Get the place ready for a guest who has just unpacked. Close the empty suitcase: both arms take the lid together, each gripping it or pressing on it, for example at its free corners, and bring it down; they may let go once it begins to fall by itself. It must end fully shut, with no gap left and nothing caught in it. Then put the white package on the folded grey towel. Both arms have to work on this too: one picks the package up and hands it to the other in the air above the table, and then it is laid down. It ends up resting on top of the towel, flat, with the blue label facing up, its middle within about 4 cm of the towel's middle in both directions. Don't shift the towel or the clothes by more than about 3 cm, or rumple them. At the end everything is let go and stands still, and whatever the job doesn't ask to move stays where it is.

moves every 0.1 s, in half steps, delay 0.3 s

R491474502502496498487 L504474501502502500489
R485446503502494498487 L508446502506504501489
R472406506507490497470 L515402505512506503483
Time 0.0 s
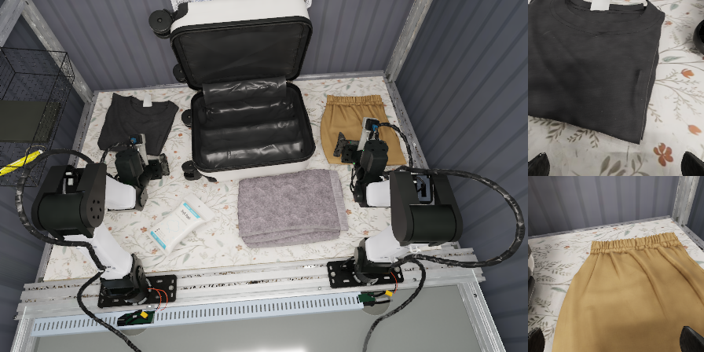C560 R573697398502527596599511495091 L408716391492550586600500509091

R462370514511486496476 L518364510518510504488
R441364518509482496470 L526346514518512504479
R432380512503480495481 L529342517516514503484
R417398506499482494477 L543354511514516503470
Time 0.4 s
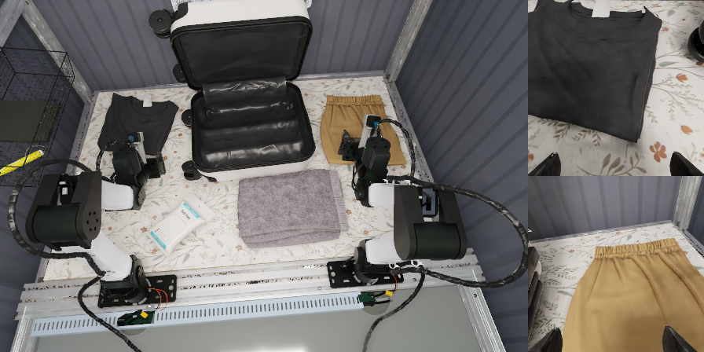C560 R570686398499523597599511498059 L409707390492548587600500509072

R413406506499484494486 L552366507510516502478
R411402505501486494481 L573378504510516502477
R417394506506490493487 L583378506510514502487
R419388505508492493485 L591378505514512503482
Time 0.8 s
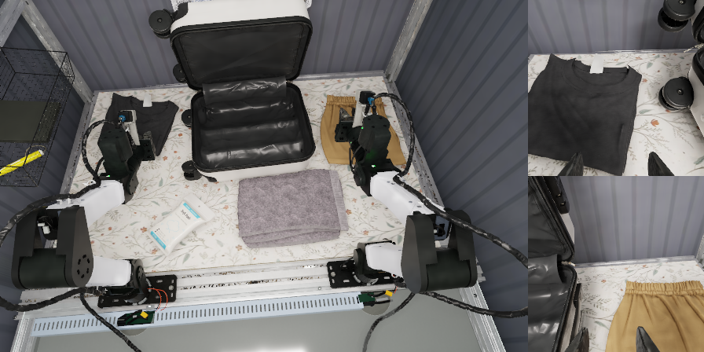C560 R556667400487519597599509512027 L414683393497538592600501503036

R421390507508492493491 L589376505516508501488
R420396509508492493492 L589374505518504500487
R422402510505494495500 L587370505519502498493
R422402510505492495500 L585368506519502496492
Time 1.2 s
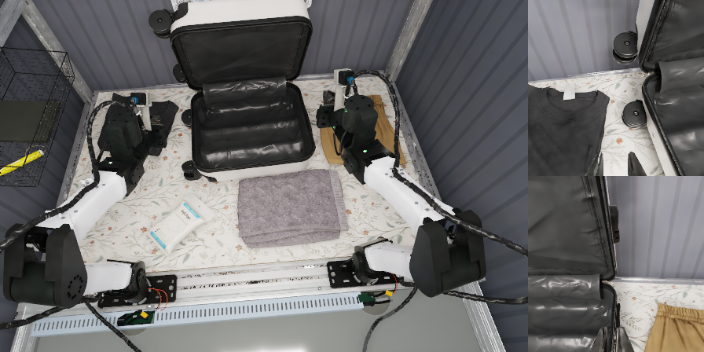C560 R540650401477514596597507523002 L431668395507535594600503491013

R424398510507492495500 L582374508520500494500
R434398522509492496500 L584384510515500495500
R442400532509492496500 L586388508515502495500
R458406552507492495500 L579384515515502495500
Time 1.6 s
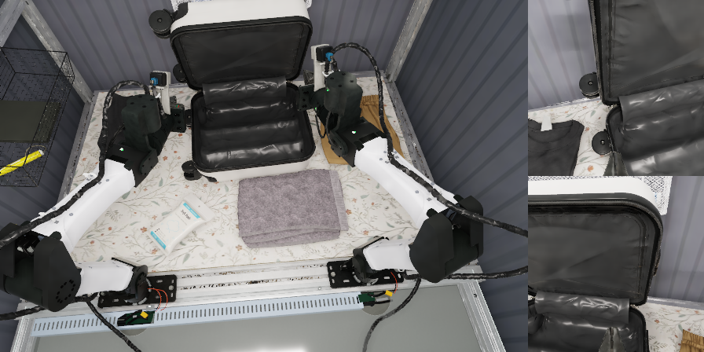C560 R525634403469511594595505531000 L448649396514525596599504485000

R466410564507490495500 L571382520516502493500
R476424571507490497500 L546390533516502493500
R486440573505490497500 L528402541513502495500
R492454564503492497500 L513418542511502496500
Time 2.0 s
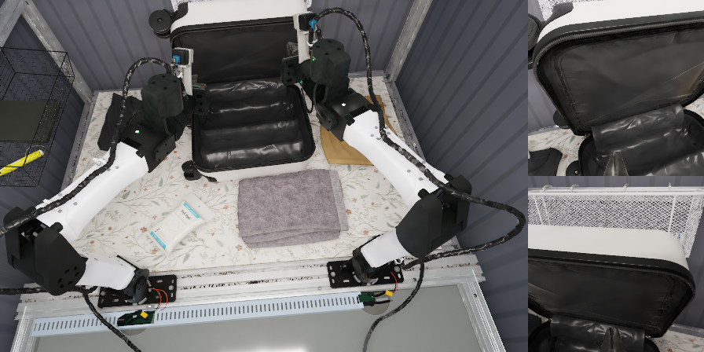C560 R515620411464507593593503536000 L464634399519518597598503481000

R489462559501492496500 L503426552509504496500
R488464557501494496500 L493430562509504498500
R489464561 L489430569509506498500
R495476542 L495448544508508500500
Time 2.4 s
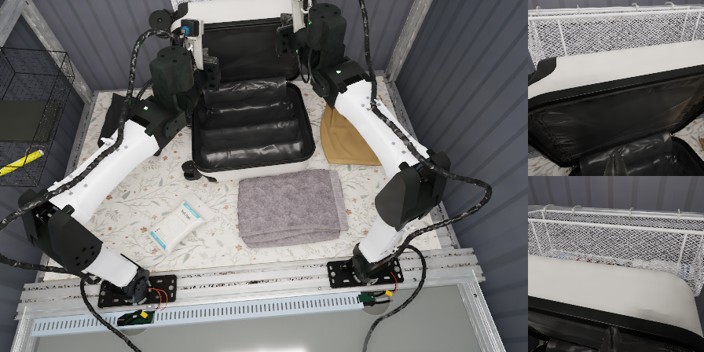C560 R513613424461506592592502539000 L469622406520513597598501480000

R498486536 L498456545506508499500
R498492536498498498500 L499458553504510501500
R496484548 L494446572506508499500
R498496549498500498500 L489460577504506501500
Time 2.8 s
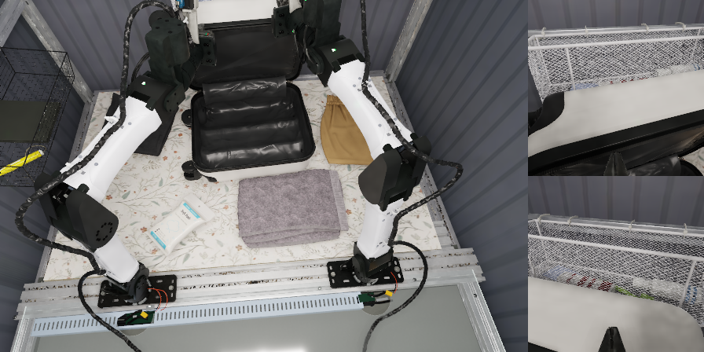C560 R511610432459507591591501541000 L467617416520511597598501480000

R497508540 L491476570500506502500
R499512531 L496486556498508502500
R502508521498500498500 L497498540498508502500
R503502515 L496504528498506502500
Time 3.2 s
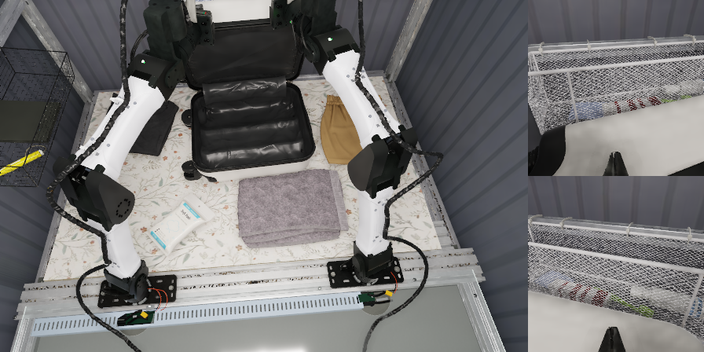C560 R510611441459508591591502541000 L465612430520509598598500480000

R504496509 L498502520
R505492507502500498500 L499492516
R503492507 L498484510504504501500
R504494509 L496490509
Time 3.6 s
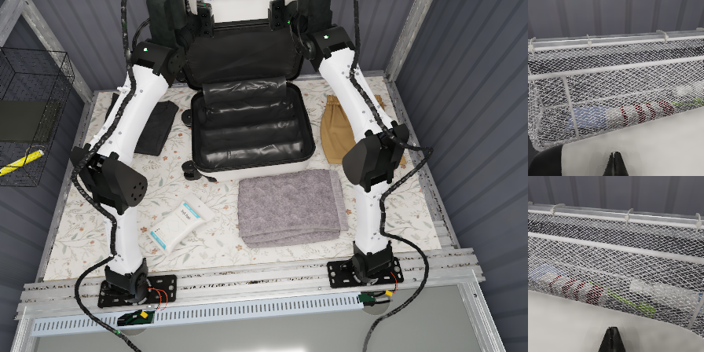C560 R509614443459511590591502541000 L465616437521514597598500479000

R504494509 L495496511
R505494507 L495500511
R504496509 L493506515
R504498509 L495508515
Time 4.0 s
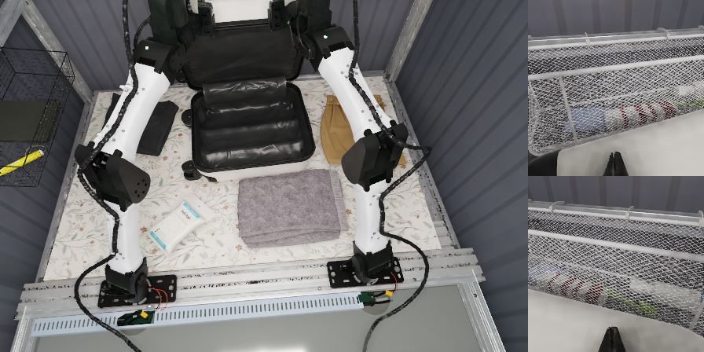C560 R509615444458511590591501542000 L465616438522513597598500478000

R504498509 L495508515
R504498509 L497508514
R504498509 L497510514
R504498509 L497510514
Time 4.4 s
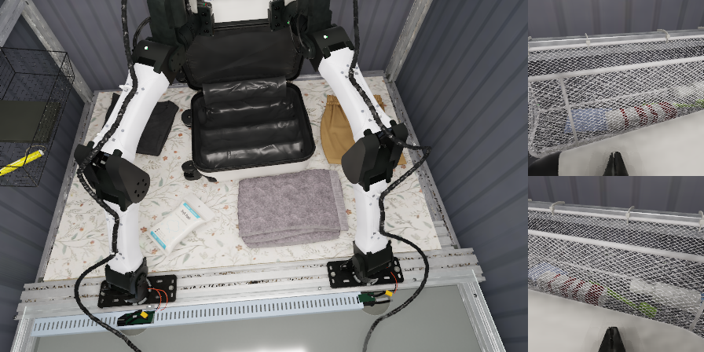C560 R509615444458511590591501542000 L465616438522513597597500478000

R504498509 L497510514
R503500507 L497510514
R503500505 L497510512
R501502504 L498510510
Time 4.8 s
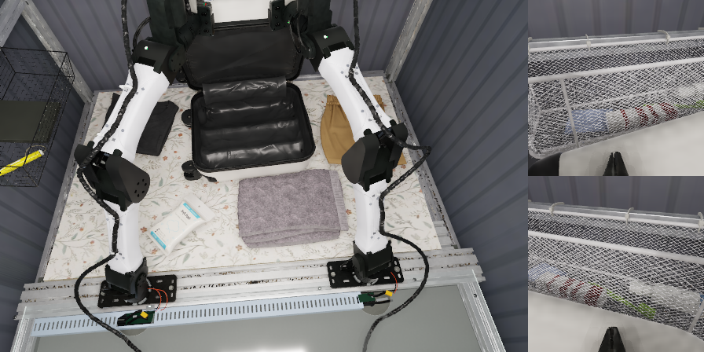C560 R509615445458510590591501542000 L465615439522512597597500478000

R501502504 L498512510
L498512510
L498512510
L498512510
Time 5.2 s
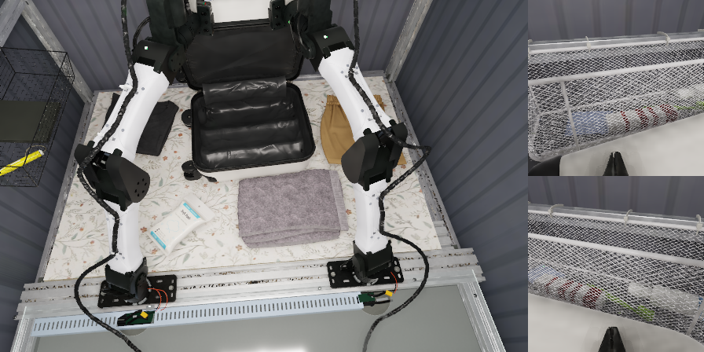C560 R509615445459510591591501542000 L465615439523512597597500477000

L498512510
L498512510
L498512510
R500512502 L498520510498502502500
R499522504 L498528510
R500532500496500499500 L499538504493500503500
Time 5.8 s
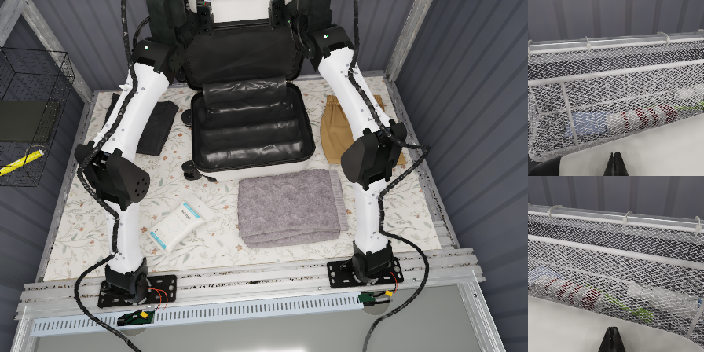C560 R510614445459509591591500541000 L465615439523511597597500477000

R502542492494500499500 L499550494489500502500
R506552473487500495500 L502560474483500504500
R507560457479500493500 L503566458476500505500
R509566439475502491500 L505572440472498508500
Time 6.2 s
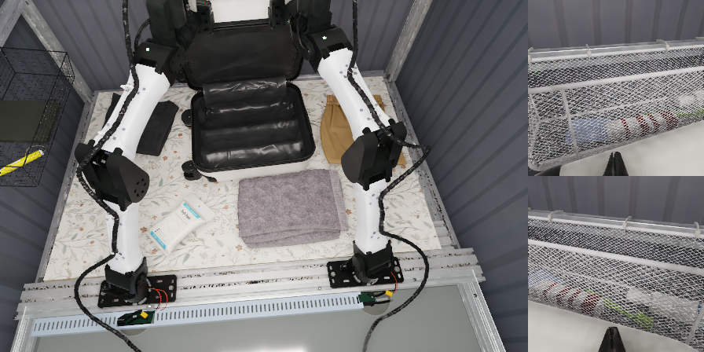C560 R509613446458505591591500542000 L465614440523506597597500477000

R510566424473502490500 L507574428468498507500
R514568415473504490500 L508574418468496507500
R519568412472506490500 L505572413468496507500
R516562434475506491500 L498566432472494508500
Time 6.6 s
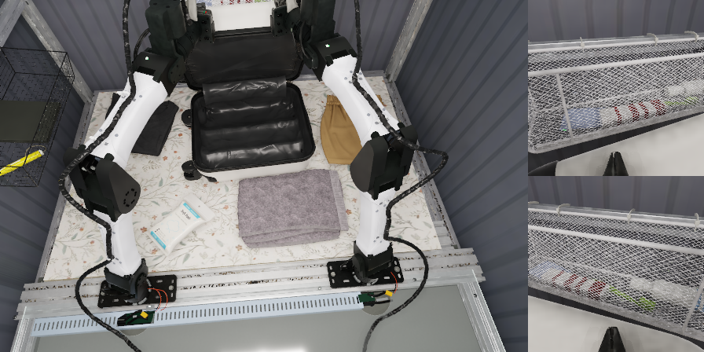C560 R511617438457509590590500543000 L467618432526510596597500474000

R517568432473506490500 L498570432470494508500
R516572426473506490500 L500576424470494508500
R516570434473506490500 L498574432470494508500
R518576428473506490500 L499578428469494510500
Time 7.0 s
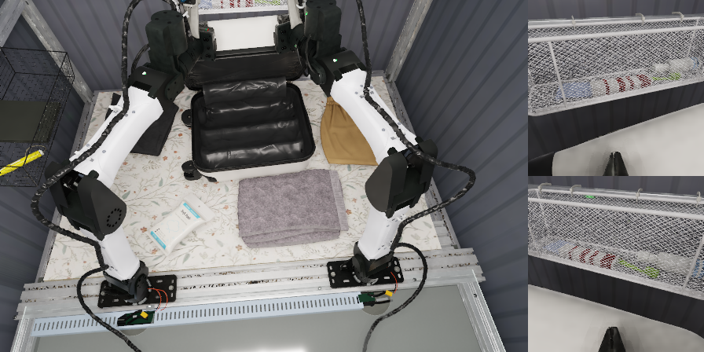C560 R512620427457514589590500544000 L468620421526515595597500474000

R518580426473508490500 L500582426469494510500
R516576434475508491500 L498580434469494510500
R518578428473506490500 L497582430469494510500
R518580426473506490500 L500582424471496510500
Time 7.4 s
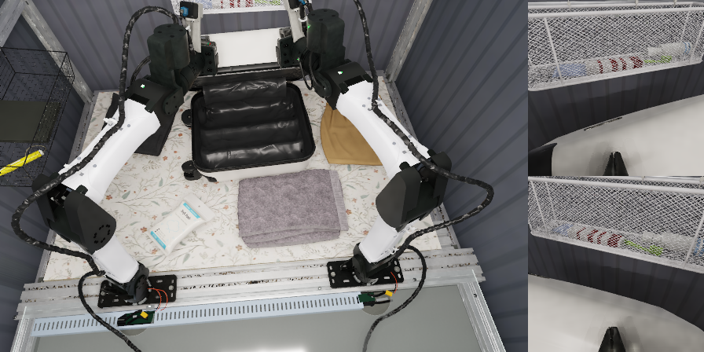C560 R514625415457521588590500543000 L470626409525522594597499474000

R517576430475506491500 L497578430471496510500
R519572422476506489500 L499572422471496510500
R520562418477506491500 L499564418474494509500
R519556420479506491500 L497558421478494507500
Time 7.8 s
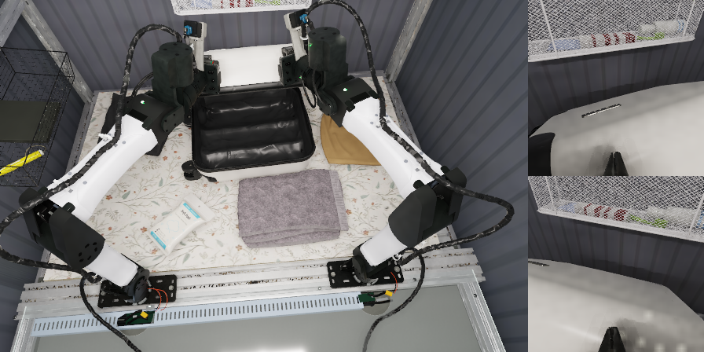C560 R515630407458527587590501543000 L471631400525528593597499474000

R519542420483506492500 L497542421482496506500
R520524425489506495500 L489520428487494503500
R520510427492506498500 L486494432494492501500
R520502435496506501500 L485476435498492498500
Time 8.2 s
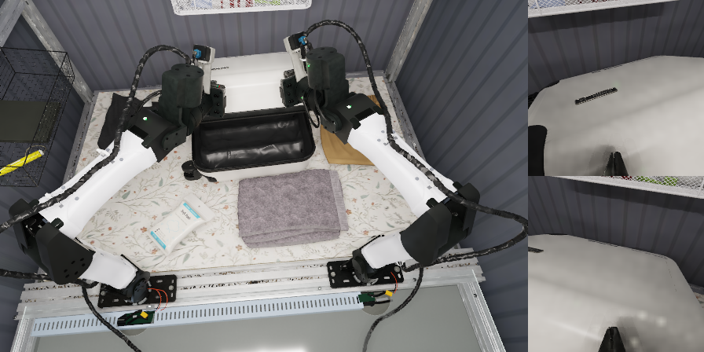C560 R516639397460537584590500543000 L474642390524541588596501473000

R518500453498506502500 L484476451503492497500
R517506459 L482484459501492496500
R514508462496504501500 L481488463500492498500
R513506460 L485484464500494498500
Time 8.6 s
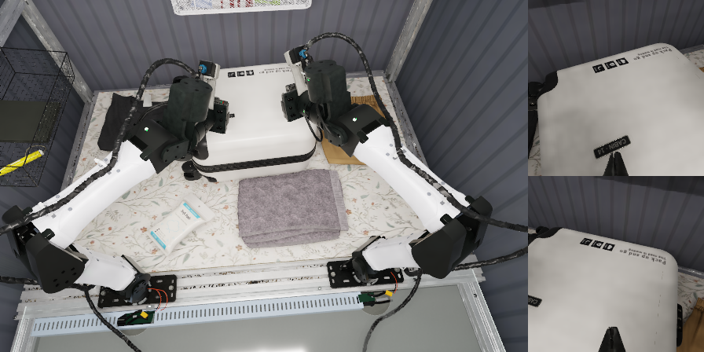C560 R517640389461540583591500542000 L475643382523544587596501473000

R512500462 L485480464503494497500
R514500462 L483480466503494497500
R514502464498504502500 L483480466503494497500
R514502466 L484480468502494498500
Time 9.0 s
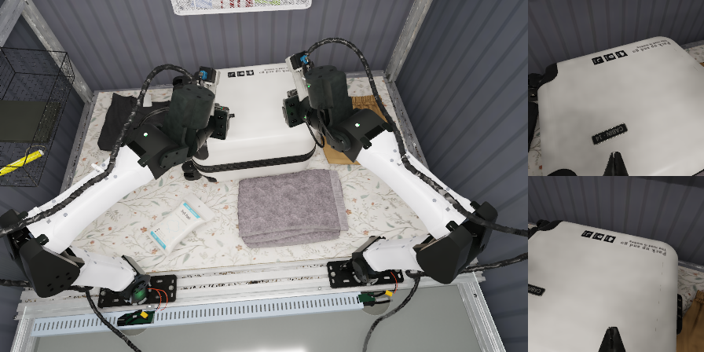C560 R517641386462542582591500542000 L475645379523546586597501474000

R512502472 L485480474503494497500
R511500476 L484480480503494497500
R511498480 L481480484505494497500
R510500482 L481478486505494497500
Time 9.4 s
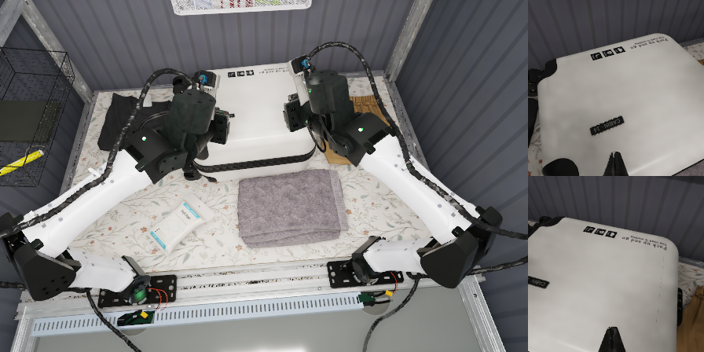C560 R518641383462543582591500542000 L475645376522547585597501474000

R510500482 L483478484505494497500
R510498482 L485476486505496497500
R510498482 L485476486505496497500
R510498482 L485476484505496497500
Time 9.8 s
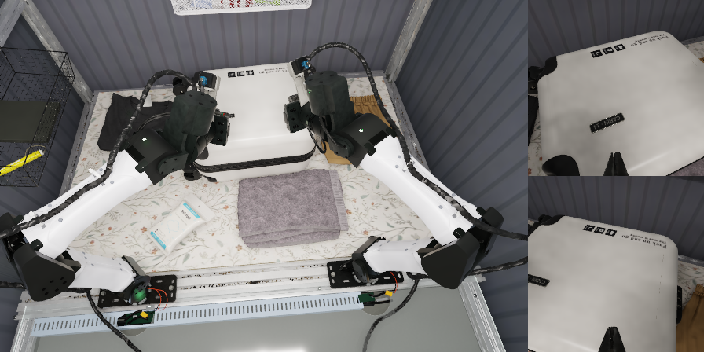C560 R518641383463543582591500541000 L475646376522547585597501475000

R510498482 L485476484505496497500
R510498482 L485476484505496497500
R507496485 L485476486505496497500
R504498493 L485474486505496497500
L486476487505496497500
R500506500 L490482490505496497500
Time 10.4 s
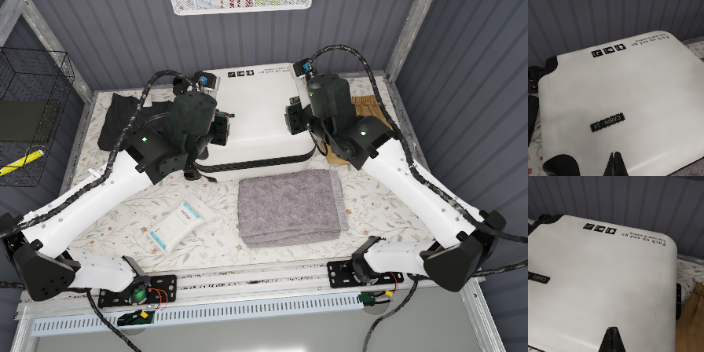C560 R519641381463543582591501541000 L475645376522547585597501475000

R500504500 L490482490505496497500
R500504500 L490482492
R500504500 L490482492
R500504500 L492484492
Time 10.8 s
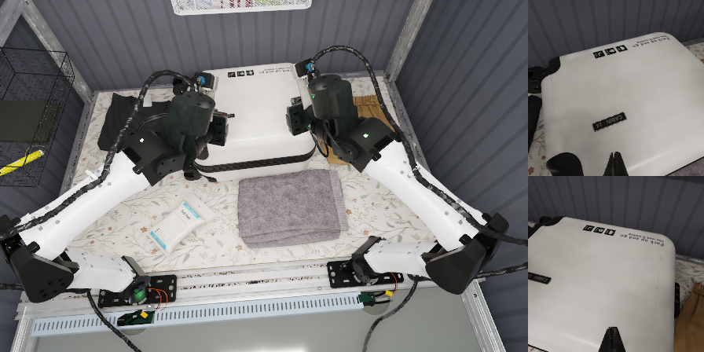C560 R519641381463542583591501540000 L474645375521547586597501475000

R500504500 L492484492
R500504500 L492484492
L492484492
L492484492
L492486492
L495492495
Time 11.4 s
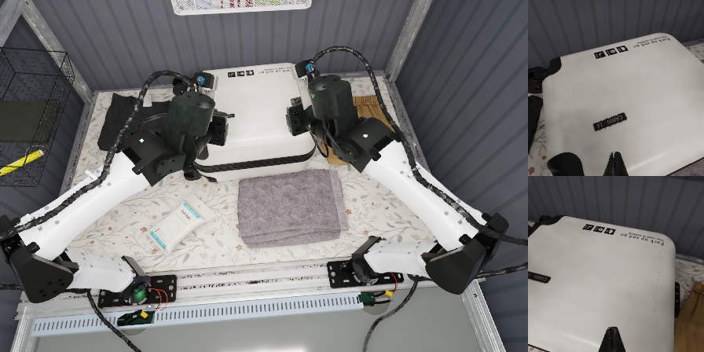C560 R519641381463543583591501540000 L474644375521546586597501476000

hold
L500504500
L500504500
L500504500
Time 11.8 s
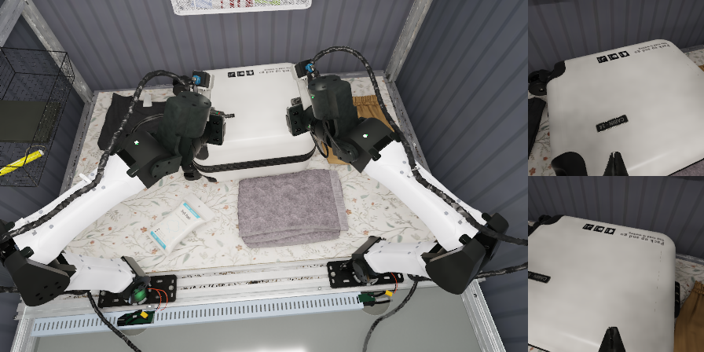C560 R519641381463543583591501540000 L473642374521544587597500477000

L500504500
L500504500
L500504500
L500504500
L500504500
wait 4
R498506489500494492514 L495514487494504507515
R498514481499488485510 L489524473489506512515
R499522467497480475516 L482540453482510519526
R499528457497472469507 L476544440478514524516
R497532448498466463514 L470552430474516527522
R494538443496462460510 L471560426471518529515
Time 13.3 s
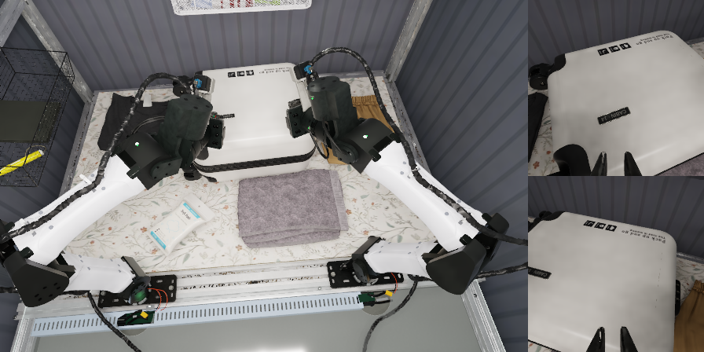C560 R520643379463545581590497543015 L472646371519549585597504476021

R493532456497468469505 L479550444476516524508
R493532456497468467510 L480554442475516523515
R494536452497464465510 L479556438473518523514
R494540443498460461514 L474562429468520524521
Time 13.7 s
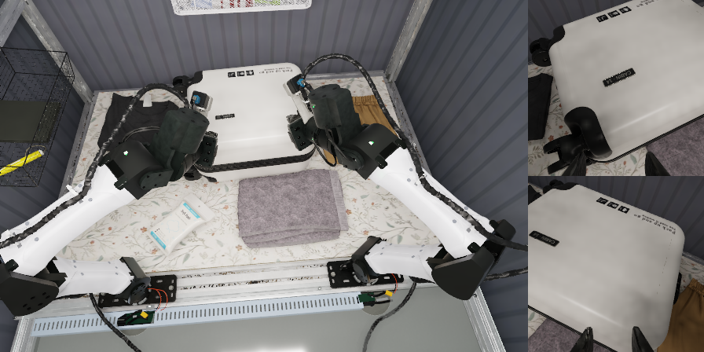C560 R519647371460553575581483556030 L467653361517561577594512469046

R497542440497458458510 L471564424466520523514
R499542440499456459514 L471566428464520523530
R498542442499456459510 L470570430463520521523
R498544442499456459514 L470572438463520521512
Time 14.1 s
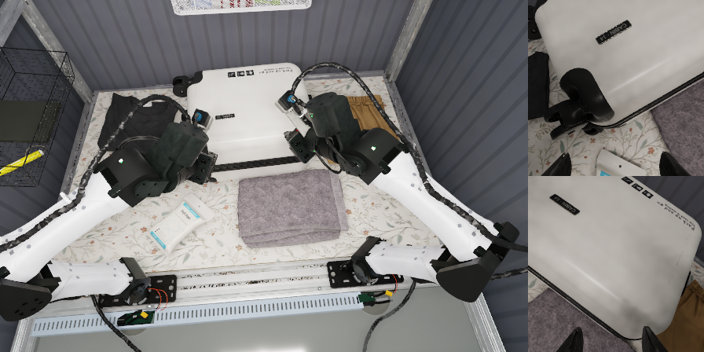C560 R519651365458559569569472567046 L463660353516571569591517462070

R498542442499454459509 L471574445463520519500
R501544441499454459514 L471574455464520515500
R503544441499454459510 L469574463464518513500
R503544441501454459514 L470572469467518509500
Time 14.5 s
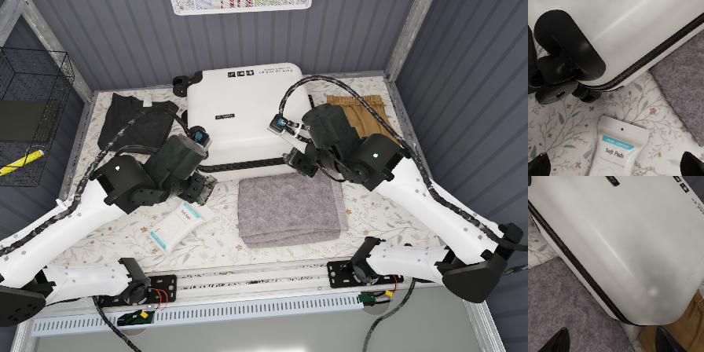C560 R518656357457567561548460578064 L459670344513582555586519452092

R503544441501456459509 L476568470468520507500
R504544444503456460513 L479566473468520505500
R508542446503456460509 L483562476471520504500
R513542450505458458508 L484560478471518502500
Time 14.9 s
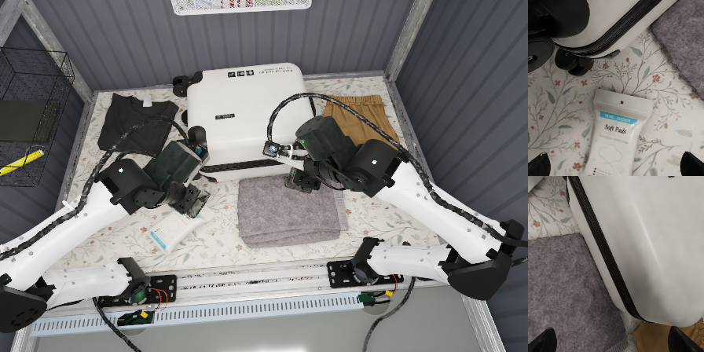C560 R517661348457574552523453585082 L453681340509591541582516445092

R513540450505458458500 L486558481471518500500
R513542450505458458500 L489554483474516498500
R515542452505458458500 L493554484474516498500
R516544454507458459500 L495548485476516499500
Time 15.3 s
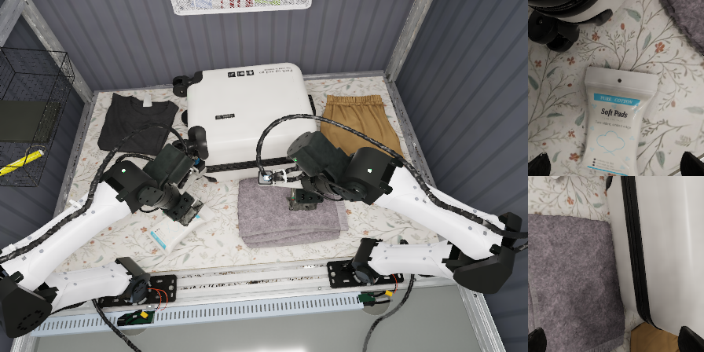C560 R516667340460580545496449586093 L448690337508595529579512439092

R516544454507458459500 L497544487478514497500
R516544454507458459500 L499536487480512496500
R516544454507458459500 L499532487482510496500
R516546456507458457500 L499528487484510497500
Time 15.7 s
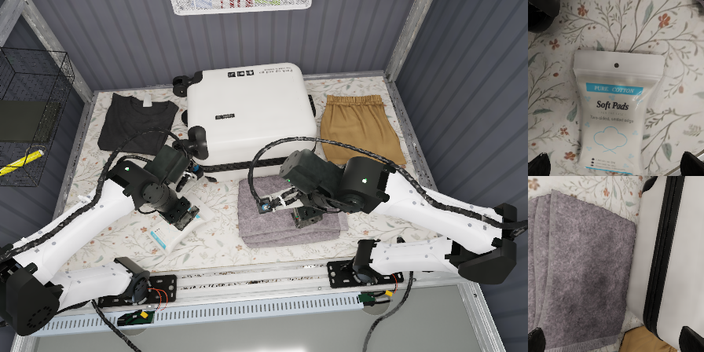C560 R515671332463584540470449580093 L445698335507598518576506435092

R518546457507458457500 L499526487484508497500
R517544459507458457500 L499524487484508497500
R519540461507460459500 L501522488487506495500
R520532474508470465500 L503518488487506495500
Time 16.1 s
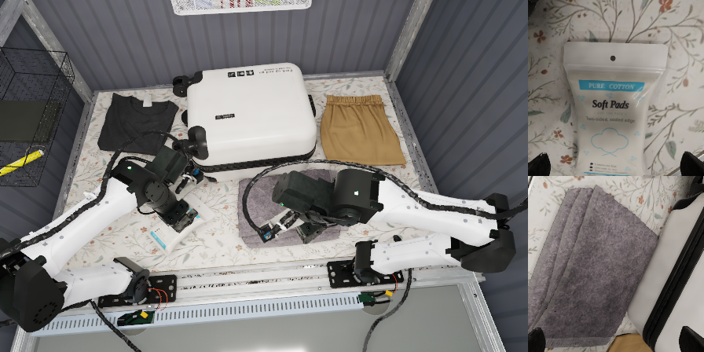C560 R515676324468588535446452569093 L444702335508599514574503433092

R521530478507474469500 L503514488489504495500
R522528482506476471500 L504510491489504495500
R522528482506478471500 L504510491491504496500
R522526484506480473500 L502510490489504495500
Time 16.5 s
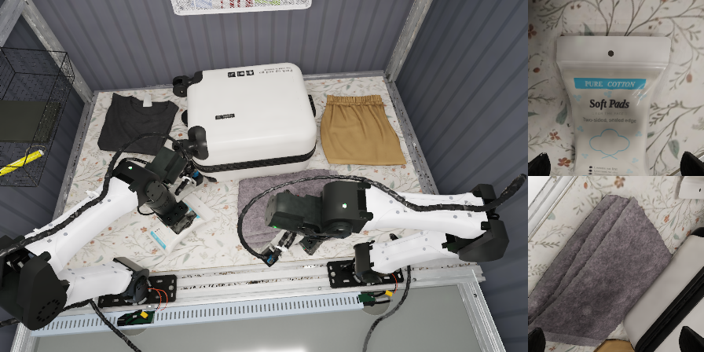C560 R515680318473590533430458557093 L443703334508599511573501432092

R520520492503486476500 L503510488490502498500
R520520492503486476500 L503510488490502498500
R521520490505484477500 L505510489490502498500
R519522486506482475500 L505510489490502498500
